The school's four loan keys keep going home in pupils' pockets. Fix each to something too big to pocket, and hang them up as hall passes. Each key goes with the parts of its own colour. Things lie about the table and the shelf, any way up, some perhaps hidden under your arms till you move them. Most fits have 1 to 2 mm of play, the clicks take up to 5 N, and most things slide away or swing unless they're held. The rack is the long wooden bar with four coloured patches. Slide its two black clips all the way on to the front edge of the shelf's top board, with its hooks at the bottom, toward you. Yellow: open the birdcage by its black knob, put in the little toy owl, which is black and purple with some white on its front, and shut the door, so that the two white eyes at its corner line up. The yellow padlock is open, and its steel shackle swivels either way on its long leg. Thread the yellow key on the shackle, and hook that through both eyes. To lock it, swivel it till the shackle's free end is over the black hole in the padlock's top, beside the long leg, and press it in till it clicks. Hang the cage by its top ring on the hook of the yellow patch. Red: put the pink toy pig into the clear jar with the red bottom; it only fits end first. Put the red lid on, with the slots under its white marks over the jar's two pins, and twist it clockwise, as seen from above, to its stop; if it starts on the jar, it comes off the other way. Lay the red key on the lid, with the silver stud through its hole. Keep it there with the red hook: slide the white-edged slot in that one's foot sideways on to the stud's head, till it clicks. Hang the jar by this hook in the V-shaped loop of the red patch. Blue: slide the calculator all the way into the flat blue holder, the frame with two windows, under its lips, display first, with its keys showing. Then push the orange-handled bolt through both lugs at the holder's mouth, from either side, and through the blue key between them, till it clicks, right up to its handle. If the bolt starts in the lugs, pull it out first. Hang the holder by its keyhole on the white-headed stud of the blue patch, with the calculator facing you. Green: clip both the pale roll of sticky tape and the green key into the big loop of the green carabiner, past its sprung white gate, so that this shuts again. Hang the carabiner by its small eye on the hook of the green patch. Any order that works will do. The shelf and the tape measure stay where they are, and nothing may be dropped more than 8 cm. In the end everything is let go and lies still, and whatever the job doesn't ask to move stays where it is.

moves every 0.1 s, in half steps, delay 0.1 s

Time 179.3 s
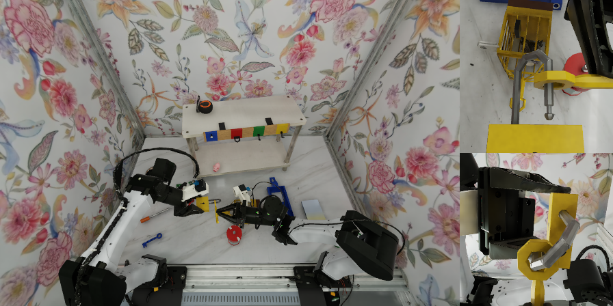C551 R487666320401498510497600499007 L473670327570571506515494401054

R492542504
R492544512498500496493
R493548517496502495493
R493536514496502495493
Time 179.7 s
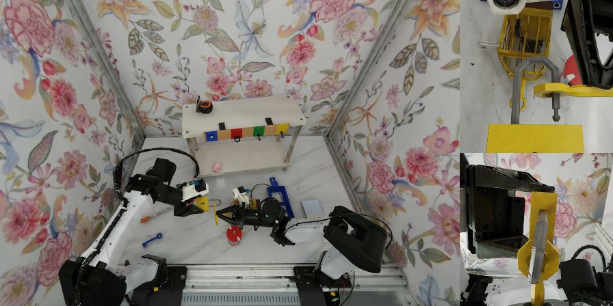C551 R486670320400497509497600500007 L473671328570572507515494401054

R494530520
R496524524
R495522526
R493518524
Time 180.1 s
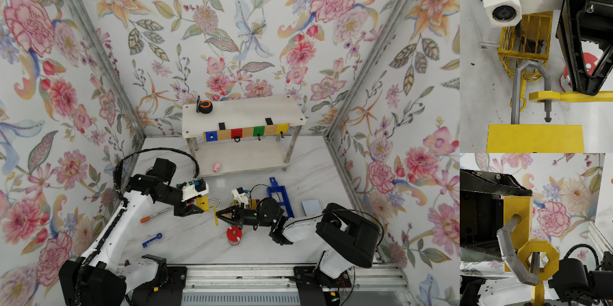C551 R486674322400499509499600498007 L473670328570571507515495401054

R492510523498504499493
R490506522
R490506527
R488508528
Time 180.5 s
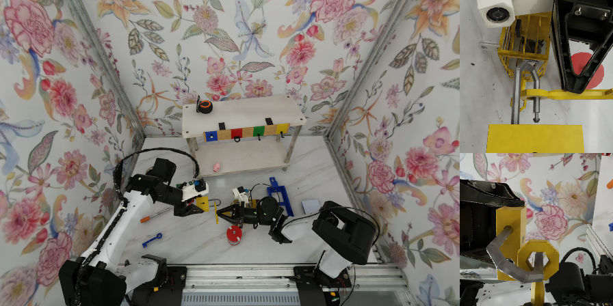C551 R486675324400499509499600498007 L473670328570571507515495401054

R489510524
R489508519
R490506515
R490506515
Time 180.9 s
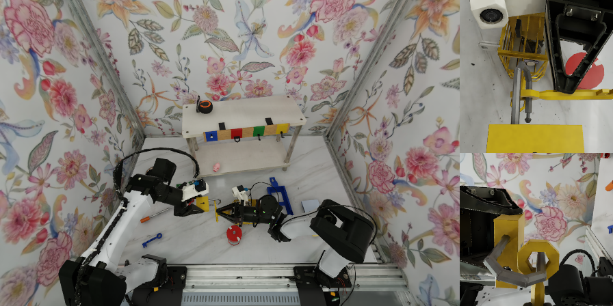C551 R486675325400499510499600498007 L473670328570571507515495401054

R490506515
R490506515
R492504512
R497504508
R499504504
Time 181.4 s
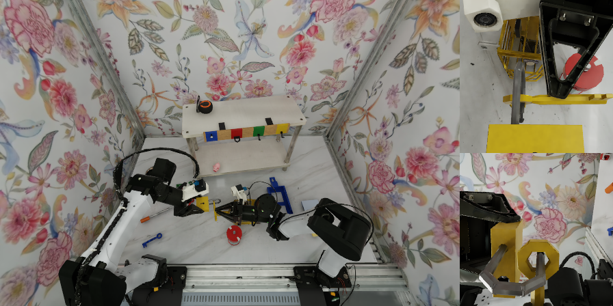C551 R485676326400499510499600498007 L473671327570572507515494401054

R501502503
hold
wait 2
R499498497502498501521
R499496494502496501521
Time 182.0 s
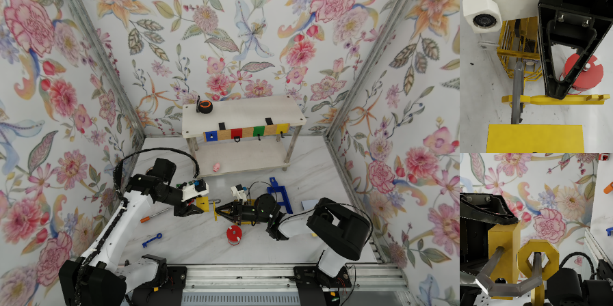C551 R485676326400500510500600497009 L473671327570572506515494401054

R519498493502498501517
R534500492
R544502491
R537496484
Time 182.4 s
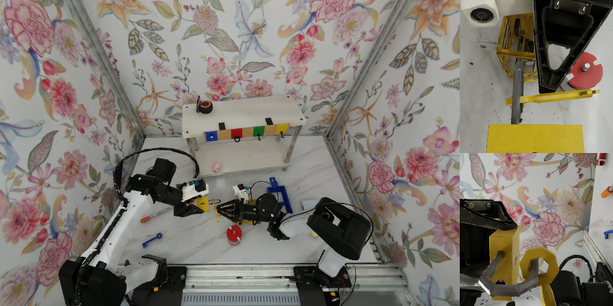C551 R487677328401501512500600497027 L473671327570572506515494401054

R532488478503494502500
R528488476503492502500
R530494477502494501500
R528496480502494501500
